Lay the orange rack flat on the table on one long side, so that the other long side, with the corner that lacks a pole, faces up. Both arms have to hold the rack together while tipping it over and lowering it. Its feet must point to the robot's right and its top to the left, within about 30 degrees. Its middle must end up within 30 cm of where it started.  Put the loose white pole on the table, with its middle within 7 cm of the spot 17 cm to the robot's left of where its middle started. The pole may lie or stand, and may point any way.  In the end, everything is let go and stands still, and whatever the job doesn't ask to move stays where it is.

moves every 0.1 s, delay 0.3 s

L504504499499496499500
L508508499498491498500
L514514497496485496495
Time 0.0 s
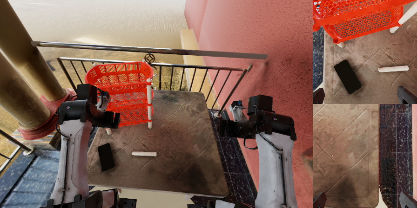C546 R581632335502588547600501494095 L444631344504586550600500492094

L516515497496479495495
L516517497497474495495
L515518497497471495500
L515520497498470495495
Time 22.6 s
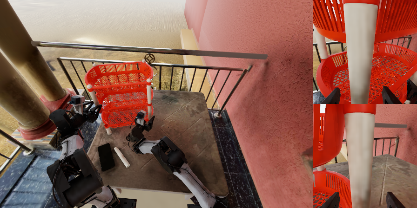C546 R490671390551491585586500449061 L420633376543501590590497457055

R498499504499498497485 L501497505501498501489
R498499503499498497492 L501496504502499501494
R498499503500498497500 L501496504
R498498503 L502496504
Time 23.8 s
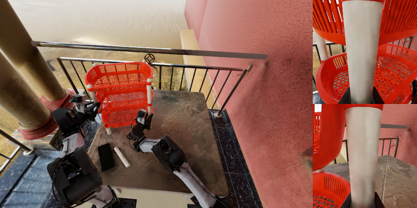C546 R491671392551491585586499448024 L420633378542501591591498458025

R500497502 L502496503
R499497502 L502496503
R499497502 L501496503
R499497501 L501496503
R499497501 L502496503
R499497502 L502496503
R500497501 L502496503
R500497501 L501496503
R499497501 L502496503
R499497501 L501496503
R499497501 L501496503
R499497501 L501496503
R501489501 L503489502
R502482501499498499490 L504481502500498500490
R508470500496495498490 L510469498497496499490
R513459499494493497490 L516458494495493498490
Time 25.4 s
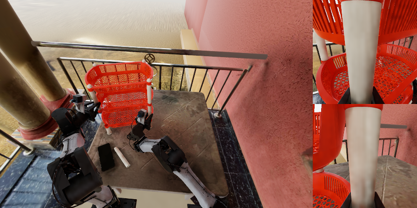C546 R491671392551491585586499448024 L421633378542501591591498458025

R518453498491489497490 L522452488493490497490
R519451500490486498490 L525449484492487498490
R524455499488484498490 L531452481491486498490
R527458499487483499490 L535453479490485498490
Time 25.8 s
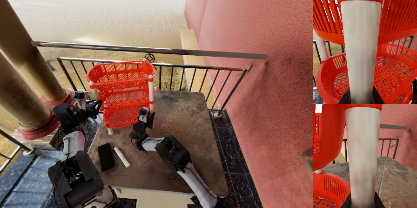C546 R495667392550494587586493450025 L424629379540507592592493461025

R519467498491486501490 L526462482495489500490
R519470497490486501490 L525467482494489499490
R523471498488486499490 L528470482493489498490
R528467497487484498490 L535468481491488496490
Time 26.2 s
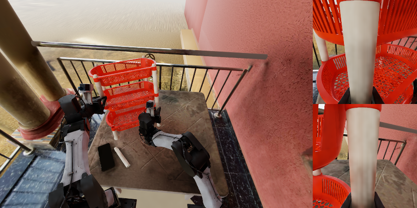C546 R505656394536506593592480466024 L434620375524522594596483479025

R532460497487484497490 L537465479492487494490
R530462497487483495490 L533471478492487493490
R527463497487483494490 L530475478492486492490
R524464498487483493490 L527479479492486491490
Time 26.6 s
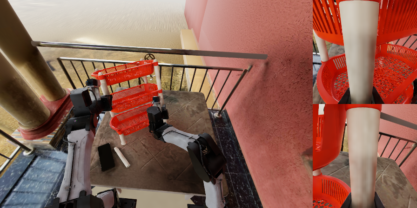C546 R511653395525519595594471481024 L442617373514535593597477494025

R523465500487483492490 L525482482491487490490
R523467501488484490490 L524488485491487488490
R524468501489485489490 L523492485491488487490
R522470500489485488490 L521498483490488486490
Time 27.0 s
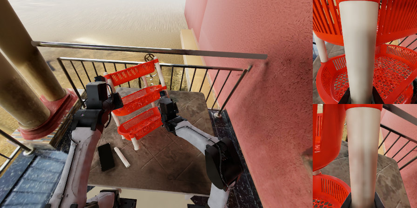C546 R521648397510536593592460506024 L453614368501550587593468518025

R521471499489486487490 L519502483490488485490
R517474501490486487490 L516507483489488485490
R512478505491486487490 L514512484489488485490
R508484506492487487490 L511518485489488485490
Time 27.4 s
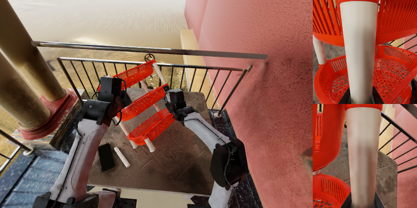C546 R527645399503549587584452525024 L460614365497559580585459533025

R506486506492488486490 L510522485489489485490
R505488505493489486490 L510527485489490484490
R506489506493489485490 L510531486490491482490
R505494504493490483490 L510538487490492481490
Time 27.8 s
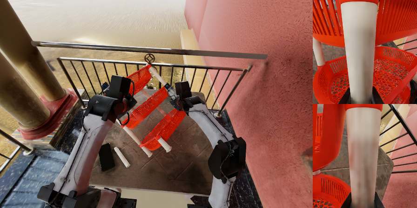C546 R531644401500563578568443546024 L465620361498571570569450552025

R503494504494491483490 L508540486490493480490
R499493502495493484490 L505540487492495481490
R498493502497495485490 L503540488493497482490
R497490501499497489490 L502530490496499486490
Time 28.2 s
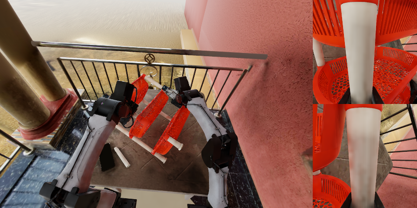C546 R533649404504572569549438562024 L468633358504579561550446567025

R498491499500499492490 L501527492497501489490
R499489500502500495490 L502523495499503492490
R499489500503501496490 L501521497500504493490
R499485500504501499490 L501513497501504496490
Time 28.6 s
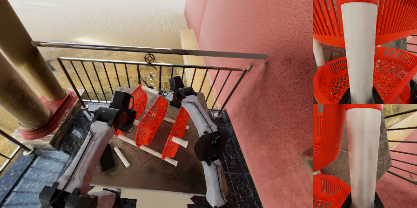C546 R531654405512577563533437571024 L468645355514582555535444575025

R498485500504501500490 L500511498501504497490
R498490499503501500490 L500513497500504497490
R497492499 L499515497499503498490
R497495499502501500490 L499517496498503498490
